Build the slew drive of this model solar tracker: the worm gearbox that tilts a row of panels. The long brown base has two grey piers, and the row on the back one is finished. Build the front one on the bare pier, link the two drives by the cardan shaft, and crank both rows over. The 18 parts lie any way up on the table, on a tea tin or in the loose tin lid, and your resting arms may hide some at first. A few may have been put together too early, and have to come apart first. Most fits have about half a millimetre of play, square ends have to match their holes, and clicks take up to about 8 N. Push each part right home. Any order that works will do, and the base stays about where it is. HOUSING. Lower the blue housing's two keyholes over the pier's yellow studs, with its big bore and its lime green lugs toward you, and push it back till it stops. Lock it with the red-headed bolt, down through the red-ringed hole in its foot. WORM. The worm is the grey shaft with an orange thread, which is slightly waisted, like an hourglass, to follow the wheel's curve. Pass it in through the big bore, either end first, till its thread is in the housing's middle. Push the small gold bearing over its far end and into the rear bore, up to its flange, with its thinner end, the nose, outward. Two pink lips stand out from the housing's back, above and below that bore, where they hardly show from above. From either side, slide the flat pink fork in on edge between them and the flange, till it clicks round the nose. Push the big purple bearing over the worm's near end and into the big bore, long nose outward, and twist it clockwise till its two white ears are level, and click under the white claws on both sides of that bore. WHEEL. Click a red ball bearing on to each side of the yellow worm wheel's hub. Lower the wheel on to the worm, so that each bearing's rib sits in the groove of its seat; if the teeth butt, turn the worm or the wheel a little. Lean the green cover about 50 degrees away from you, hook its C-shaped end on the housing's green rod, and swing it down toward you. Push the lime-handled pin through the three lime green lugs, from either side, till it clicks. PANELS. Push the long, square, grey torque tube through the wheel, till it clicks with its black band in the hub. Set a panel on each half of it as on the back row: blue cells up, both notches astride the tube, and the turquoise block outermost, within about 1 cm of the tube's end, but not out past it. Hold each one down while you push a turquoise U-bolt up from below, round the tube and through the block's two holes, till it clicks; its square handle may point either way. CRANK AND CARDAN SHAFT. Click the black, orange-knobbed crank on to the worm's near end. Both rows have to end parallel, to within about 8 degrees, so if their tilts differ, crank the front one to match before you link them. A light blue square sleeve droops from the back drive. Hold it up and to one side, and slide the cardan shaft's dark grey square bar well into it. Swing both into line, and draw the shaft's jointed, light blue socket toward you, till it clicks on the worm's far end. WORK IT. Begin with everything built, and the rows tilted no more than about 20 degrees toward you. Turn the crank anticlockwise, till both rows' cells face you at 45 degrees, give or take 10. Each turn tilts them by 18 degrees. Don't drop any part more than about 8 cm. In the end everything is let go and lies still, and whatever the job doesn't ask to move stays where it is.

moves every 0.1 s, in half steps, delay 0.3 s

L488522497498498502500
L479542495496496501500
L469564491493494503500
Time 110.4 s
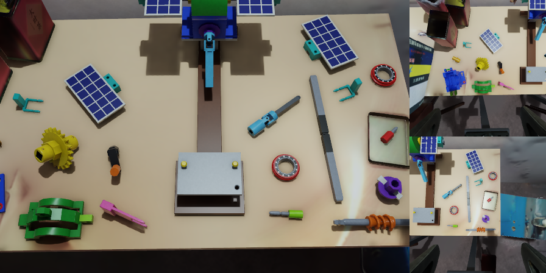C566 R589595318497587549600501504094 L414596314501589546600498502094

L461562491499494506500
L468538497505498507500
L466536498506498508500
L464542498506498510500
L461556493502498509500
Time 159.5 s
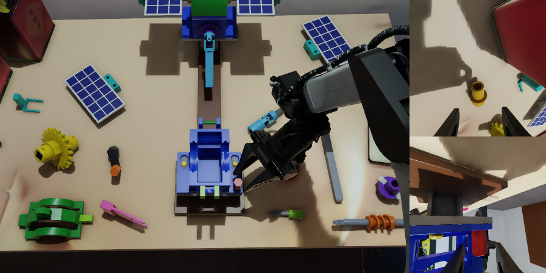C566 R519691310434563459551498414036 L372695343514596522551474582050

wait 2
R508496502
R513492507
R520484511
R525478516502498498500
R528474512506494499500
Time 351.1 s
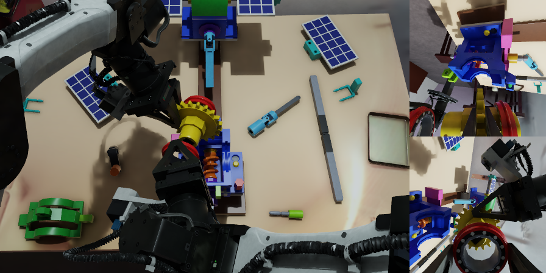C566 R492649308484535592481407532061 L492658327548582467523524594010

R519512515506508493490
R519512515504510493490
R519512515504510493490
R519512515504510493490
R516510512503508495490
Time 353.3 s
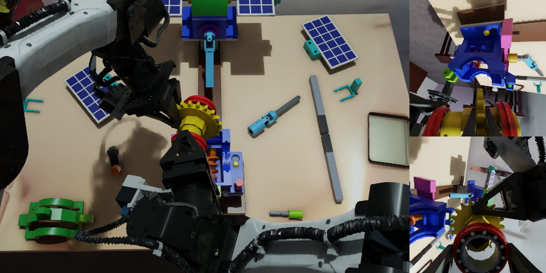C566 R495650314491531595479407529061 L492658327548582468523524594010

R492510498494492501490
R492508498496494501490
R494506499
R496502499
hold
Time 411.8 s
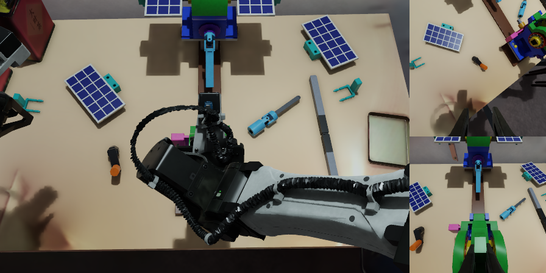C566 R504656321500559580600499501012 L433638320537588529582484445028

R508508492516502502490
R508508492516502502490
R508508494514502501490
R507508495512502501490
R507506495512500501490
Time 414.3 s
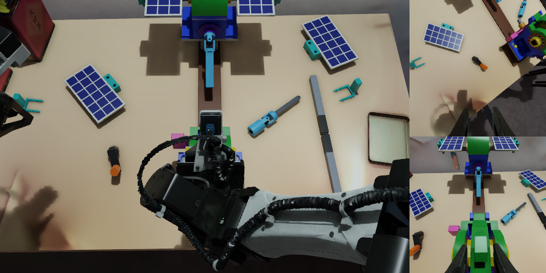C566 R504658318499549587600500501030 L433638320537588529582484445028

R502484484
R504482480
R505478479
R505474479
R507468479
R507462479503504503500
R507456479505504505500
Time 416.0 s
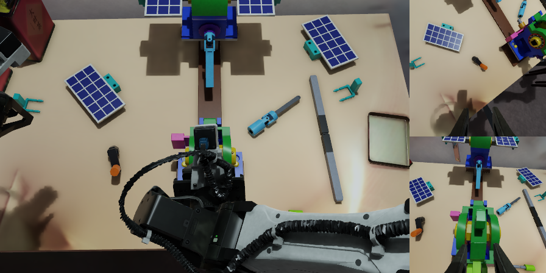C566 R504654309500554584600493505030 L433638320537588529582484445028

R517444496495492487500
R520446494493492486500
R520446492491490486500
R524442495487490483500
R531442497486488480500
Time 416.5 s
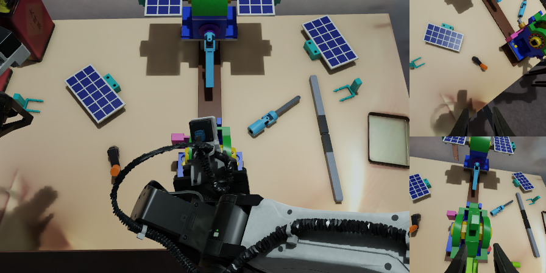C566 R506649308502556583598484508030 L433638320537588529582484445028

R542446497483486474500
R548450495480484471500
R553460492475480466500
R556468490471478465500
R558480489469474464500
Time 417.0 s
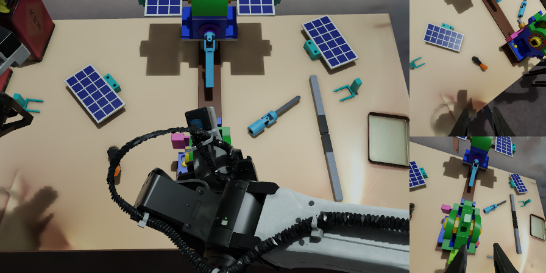C566 R509643308504562578595473516030 L433638320537588529582484445028

R558490487467472464500
R555498486465468465500
R555506484464468467500
R553510481462466471500
R556514480461464473500
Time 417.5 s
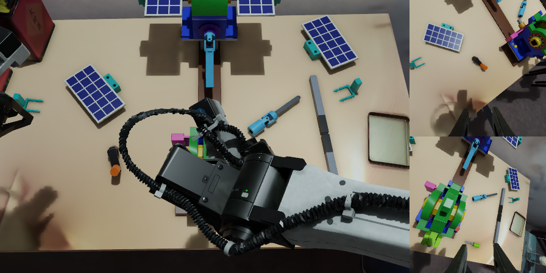C566 R518643307511573567584457534030 L433638320537588529582484445028

R559520476461462475500
R562524473459460474500
R560526472458460478500
R557524474457458482500
R556526472456456486500
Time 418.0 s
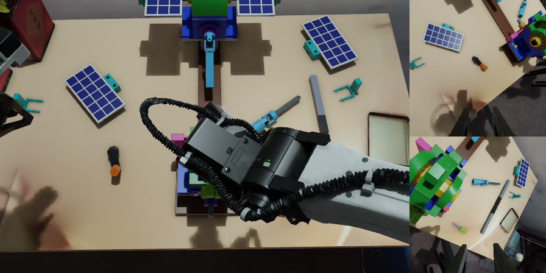C566 R526648307514584552567453557030 L433638320537588529582484445028

R552528471457454490500
R548538470456454494500
R543548473457452499500
R534560477462454506500
R527572481465456509500
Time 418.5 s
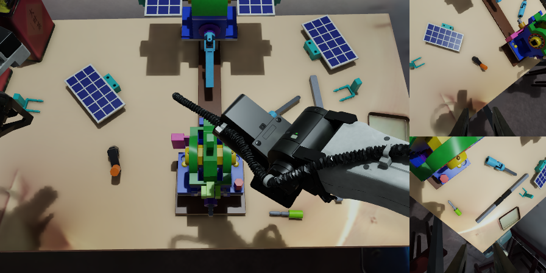C566 R536656306516593533547464580030 L433638320537588529582484445028

R514568485471460510500
R509572488475464513500
R509574490478468516500
R513582489480470516500
R512584484482472516500
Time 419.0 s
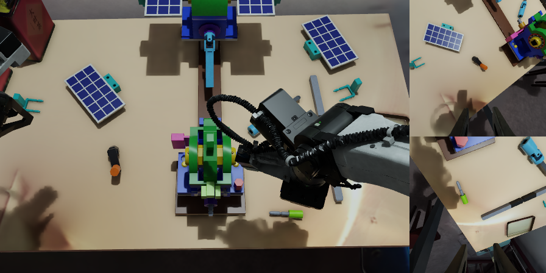C566 R545669303513598515527482595030 L433638320537588529582484445028

R505574485486474517500
R500562490490478518500
R497546493492482517500
R495536493495486515500
R494530490495490513500
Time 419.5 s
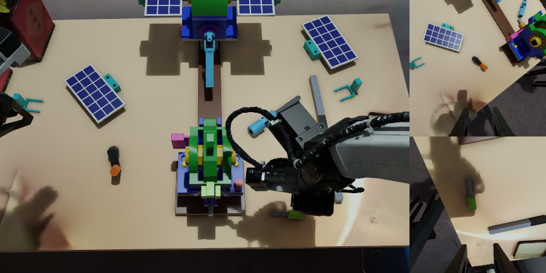C566 R550686301508600504513495599030 L433638320537588529582484445028

R495526487495492511500
R497522485493494511500
R499518485494496509500
R499516485494498509500
R500516484494498509500
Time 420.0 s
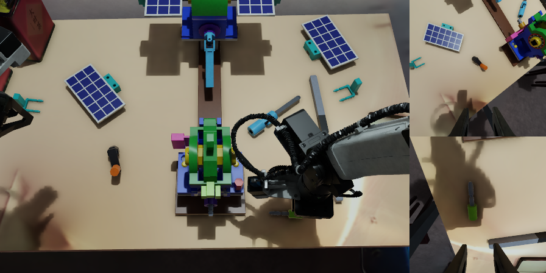C566 R550694302504600503506497600030 L433638320537588529582484445028

R500516482494498509500
R500512482492498508500
R500506484492498506500
R498502483494498507500
R498498483494500507500
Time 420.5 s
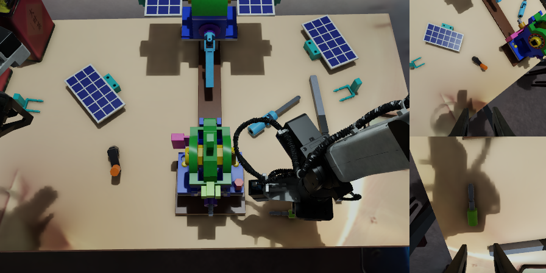C566 R551698302502600503505497600030 L433638320537588529582484445028

R498498483492500506500
R498498481492500506500
R500498484493500505500
R501498486
R499496494
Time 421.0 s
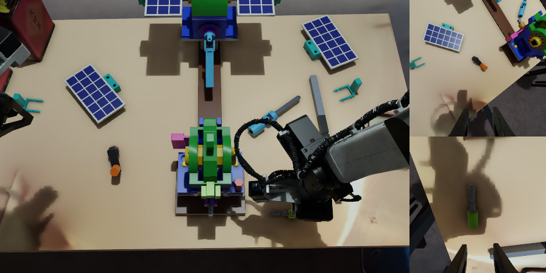C566 R551698301501600502505498600030 L433638321537588529582484445028

R501494496
R503496497
R502496498
R502496500
R500496502
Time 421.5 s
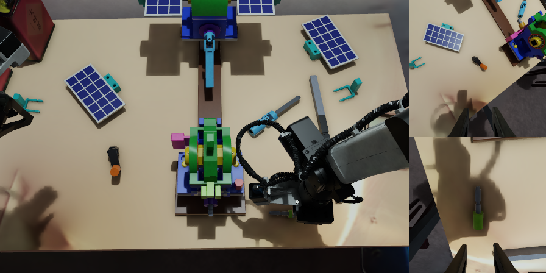C566 R550699300499600500505500600030 L433638321537588529582484445028

R500496502
R499496504
R499496504
hold
hold
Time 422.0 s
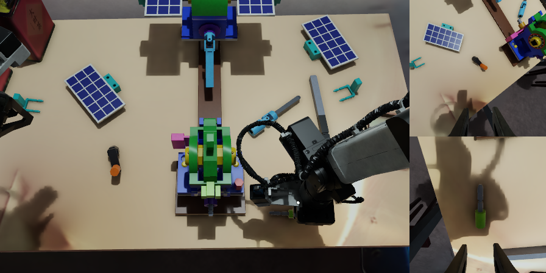C566 R551699299499600499505501600030 L433638321537588529582484445028

hold
R500508502502500500514
R500516502502500498514
R500524502502500498507
R500532502
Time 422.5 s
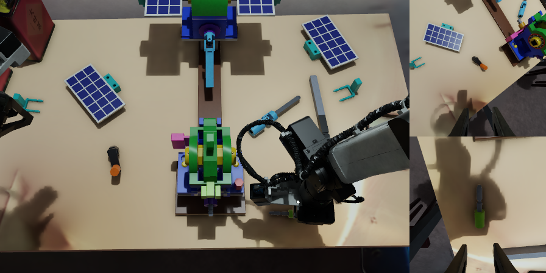C566 R551698299499600499505501600034 L433638321537588529582484445028

R500538500
R500542498
R500540500
R500540502
R500540502
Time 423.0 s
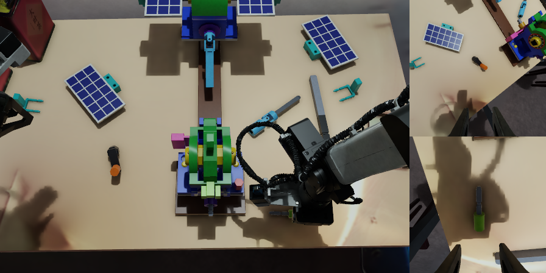C566 R551701299499600499505501600044 L433638321537588529582484445028

R500540502
R500538502
R500534502
R500530502
R500530502
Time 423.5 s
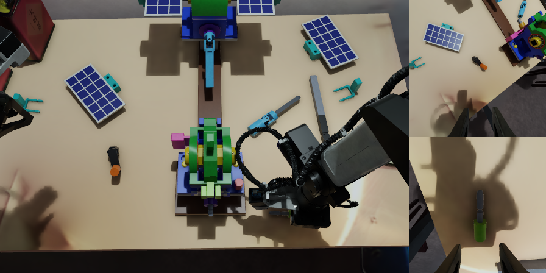C566 R551705299499600499505501600044 L433638321537588530582484445028

R500532502
R500532500
R500526502
R499520504
R497518503
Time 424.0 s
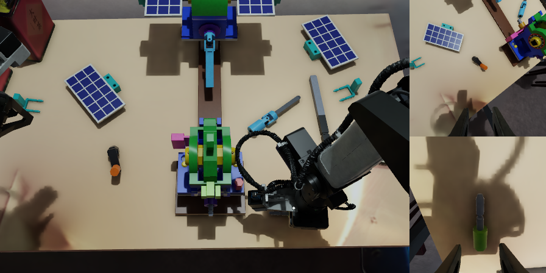C566 R551709299499600499505501600044 L433638321537588530582484445028

R500516502
R500516502
R500516500
R500514500
R499508504
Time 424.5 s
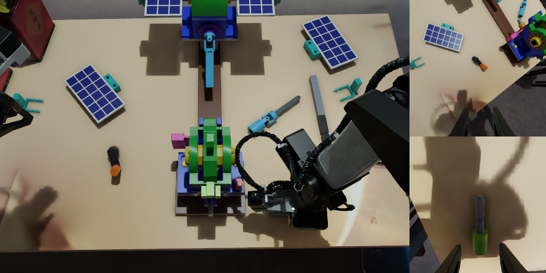C566 R551710299499600500505500600044 L433638321537588530582484445028

R499504506
R499500506
hold
R500500502500500500460
R500500502500500500460
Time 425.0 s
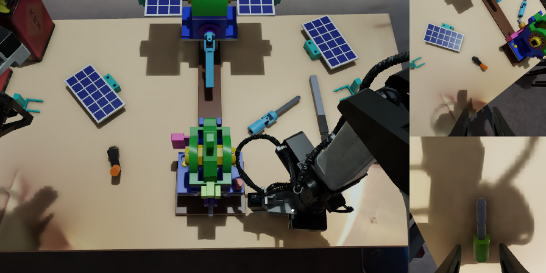C566 R551712299499600500505500600044 L433638321537588530582484445028

R500500502500500500479
R500500502500500500486
R500500500500500500486
R502500500498500498486
hold
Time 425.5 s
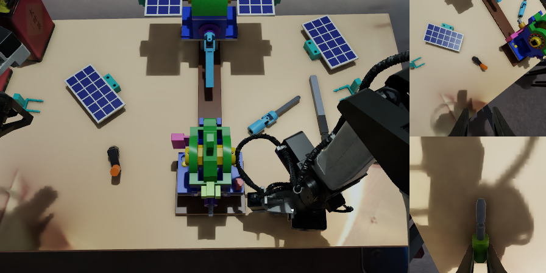C566 R551712299499600500505500600015 L433638321537588530582484445028

hold
R503500495
R504500493
R504500493
R504500493
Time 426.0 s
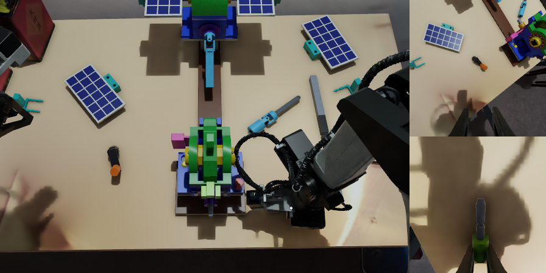C566 R550712301498600501505499600015 L433638321537588530582484445028

R501500494
hold
hold
hold
hold
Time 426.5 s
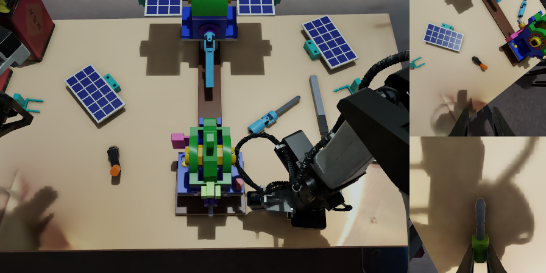C566 R551712300499600500505500600015 L433638321537588530582484445028

hold
R500494500
R500488500
R500482502
R499474504
R499466504
R496456509505500503490
R493450511505500503490
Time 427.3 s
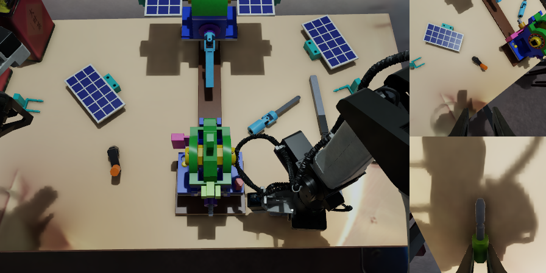C566 R551712299500600498505502600015 L433638321537588530582484445028

R496450507
R499448504
R497444503504498501490
R497438505506498499490
R494436509508498500490
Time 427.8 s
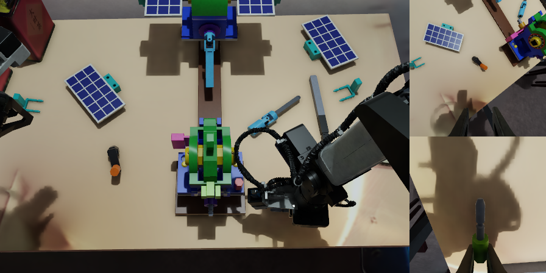C566 R551705300500600499505501600015 L433638321537588530582484445028

R494434509509498498490
R493434511511498496490
R491424512513498497490
R488416516515498495490
R488402516524498495490
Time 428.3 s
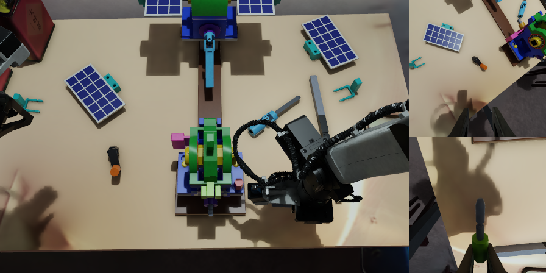C566 R550696300501600501503499600015 L433638321537588530582484445028

R487394513528496492490
R485394511539496490490
R483400513545496490490
R478412516551498493490
R477424519554502496490
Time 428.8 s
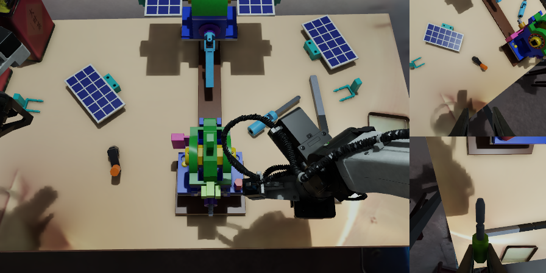C566 R547680301504599513499487599015 L433638321537588530582484445028

R475440519555504500490
R474452517556504505490
R469476520559506513490
R457490525561506520490
R457508527554508525490
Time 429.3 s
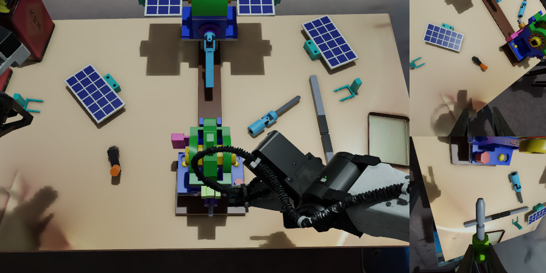C566 R540667300507592539490461592015 L433638321537588530582484445028

R456514529545508527490
R462516530537510527490
R465510527533508526490
R467494527527508525490
R464488523524506522490
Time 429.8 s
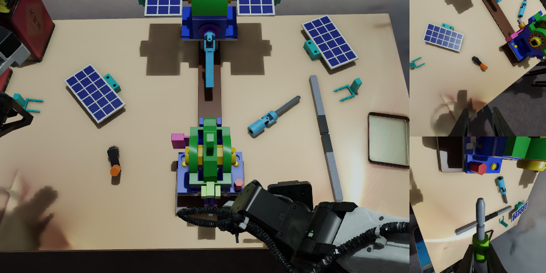C566 R537672298505581559489442580015 L433638321537588530582484445028

R465484521520506519490
R465488517517504516490
R467486517515504516490
R463484518515504516490
R459482519516504518490
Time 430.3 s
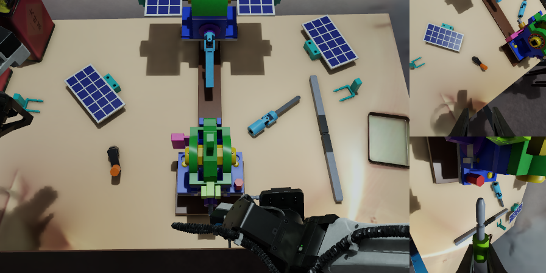C566 R533676299502576565492435576015 L433638321537588530582484445028

R458480521514504518490
R464476523514506518490
R470474522514506518490
R473476520513504515490
R477478519513504513490
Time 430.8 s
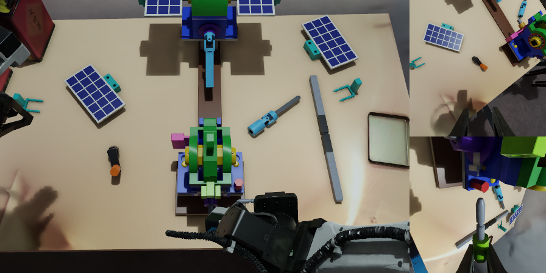C566 R531678299502575566492434575015 L433638321537588530582484445028

R477478519513504513490
R478480517511502513490
R483486513508502510490
R488490508505500507490
R495494503
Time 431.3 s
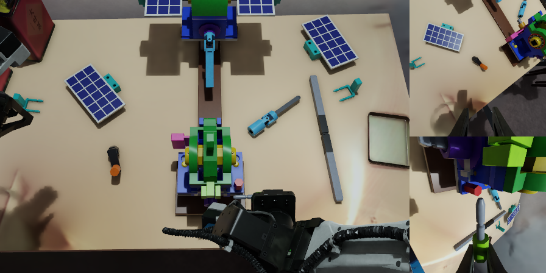C566 R529676300500573569496431573015 L433638321537588530582484445028

hold
hold
hold
hold
R496500499
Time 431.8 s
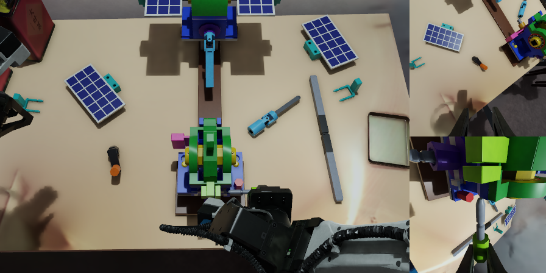C566 R527675301498571571499429571015 L433638321537588530582484445028

R490498498
R486498499
R484500498
R493504496
R499510496
R505512495497500495490
R505512495495500495490
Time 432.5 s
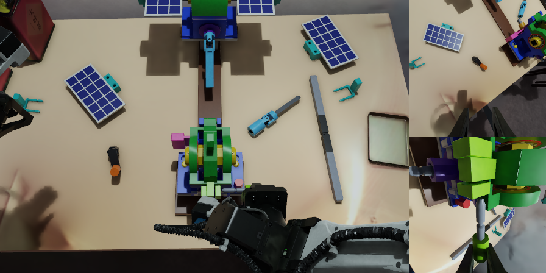C566 R524673302495570572500428570015 L433638321537588530582484445028

R503510495497500495490
R503512495497500495490
R503512495495500495490
R503510495495500495490
R501510494
R501508494
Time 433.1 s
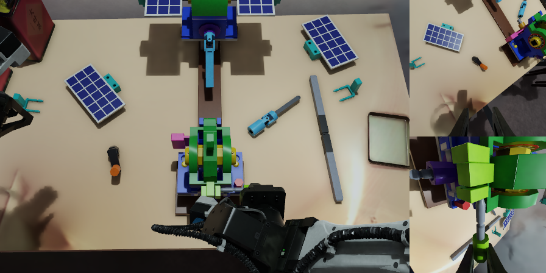C566 R524673302496569572500428570015 L433638321537588530582484445028

R501506496
R500504498
hold
R498502498
hold
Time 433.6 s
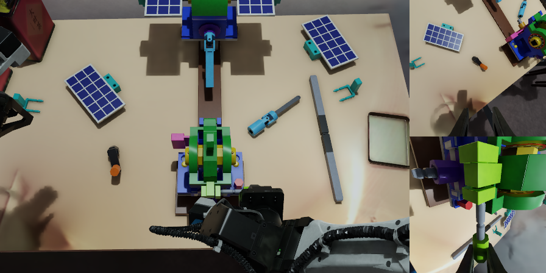C566 R524674301497570571499429570015 L433638321537588530582484445028

R496502499
R494502499
R492502498
R490502498
R488500497
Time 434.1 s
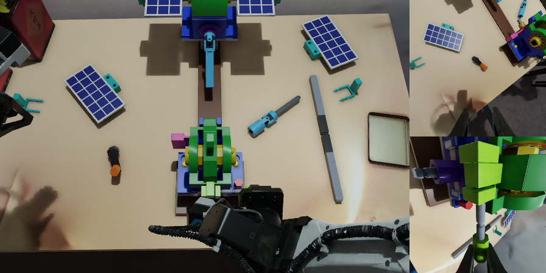C566 R524674301498571571499429571015 L433638321537588530582484445028

R492500498
R494500499
R496500501
R496500501
R496500501
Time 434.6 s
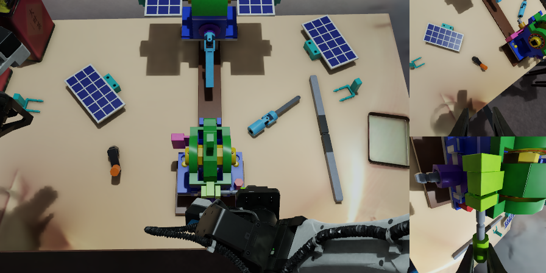C566 R523674301498571570498430571015 L433638321537588530582484445028

R496500501
R496500501
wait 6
R488500499
R480498499501498504490
R471498500
R465500500499498506490
R455500500498498508490
R447500500497498512490
R430500501496496520490
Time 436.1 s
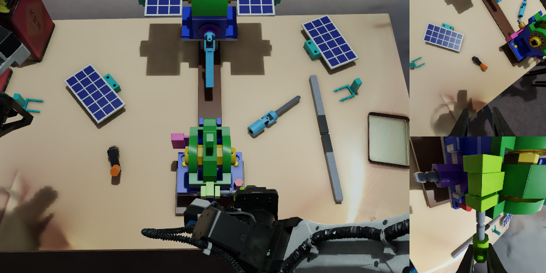C566 R522674301500570572497428570015 L433638321537588530582484445028

R412498500492494525490
R400496498492492535490
R390492496490488543490
R425488495494492534490
R439486496495492530490
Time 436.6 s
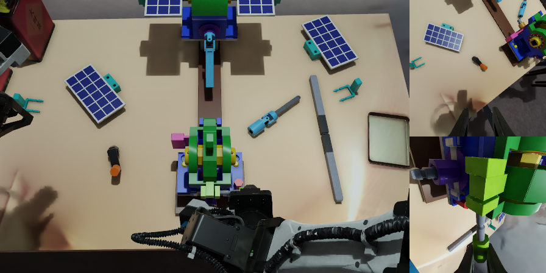C566 R520674301505569572494428569015 L433638321537588530582484445028

R439486496495492530490
R439486496496492528490
R449490499497494524490
R457492499497494522490
R463494500498496518490
R467496501498496516490
R473496500499496514490
R479498501499496512490
R485500501500498510490
R489500502500498510490
R489500502498498510490
R489500502498498510490
R487500501500498510490
R487500501500498510490
R487500501500498510490
R489500502498498510490
R489500502498498508490
R489500502498498508490
R488500499498498508490
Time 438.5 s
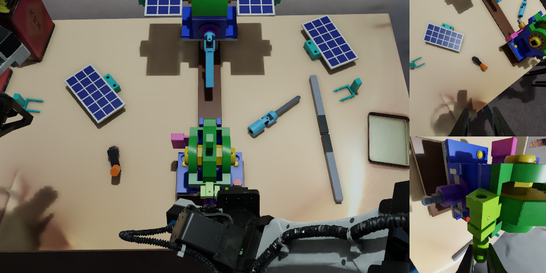C566 R516674301501570571497429570015 L433638321537588530582484445028

R488500499498498508490
R488500499498498508490
R489500502498498508490
R489500502498498508490
R472502498500504508490
R454506494501508506490
R442500495499506512490
R440496495499502514490
R434492493497498524490
R421488494495494530490
R421488494497494530490
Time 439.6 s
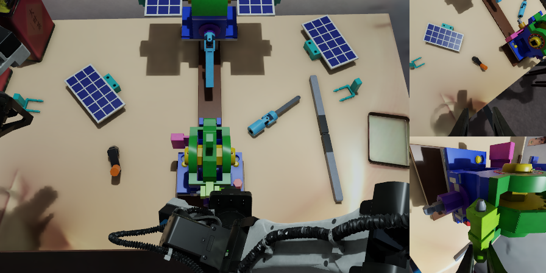C566 R513674301504569572499428569015 L433638321537588530582484445028

R421488494497494530490
R421488494497494530490
R421488494497492530490
R439492496497494522490
R453498498498496516490
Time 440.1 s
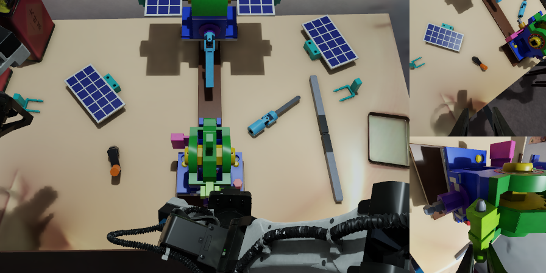C566 R513674301505569572499428570015 L433638321537588530582484445028

R464500498499498512490
R471504500498498510490
R471504500498498510490
R478506499499498506490
R484506500499500504490
R490508500
R496510501500500500490
R502510500500502498490
R506512501499502496490
R506512501
R506512501
R506512501
R504512501
R506512501
R506512501
R506512501
R504512501
R504512501
R506512501
R504512501
R504512501
R504512501
R505504503500500498520 L500500500500500500518
R507498504502500498520 L500500500500500500518
R507498504502500498516 L505516507494494501509
R522498503502502490500 L509530512487488501500
R530490493503502486500 L516550522479480503500
R533480483504502484500 L518566531474474504500
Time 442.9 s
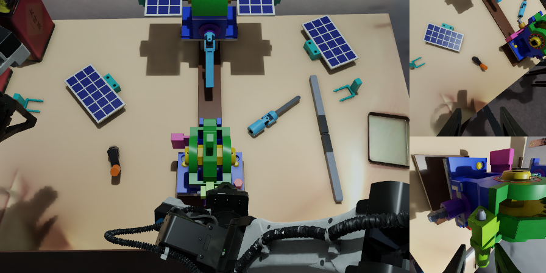C566 R511675301501570571503429570033 L433638321537588530582484446046

R533466471504504482500 L518578537473466508500
R534452460504504484500 L517580541475460511500
R534452467504506484500 L510560535483466511500
R556450490498514489500 L511562533485466513500
R575452513492522492500 L513566534486462515500
